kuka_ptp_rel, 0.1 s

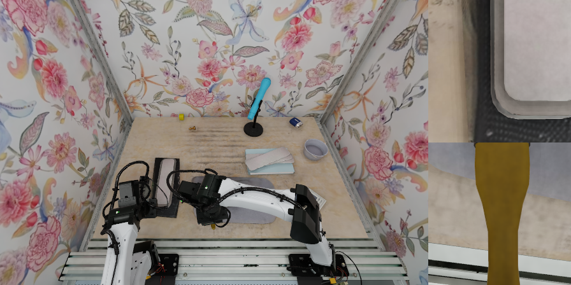R joints 72 121 109 -79 -1 62, 126 80 113, -1 -1 -100, 17 -99 1, 17. L joints 13 41 29 -49 6 9, 190 328 93, 50 1 -87, 3 -100 0, 39. Camera -124 67 863, 64 1 -77, 0 -100 -1

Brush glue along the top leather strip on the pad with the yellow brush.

R: PTP_REL {A1 -0.02, A2 0.02, A3 -1.54, A4 1.54, A5 0.01, A6 0.00}
R: GRIP(12.5)
L: GRIP(38.9)
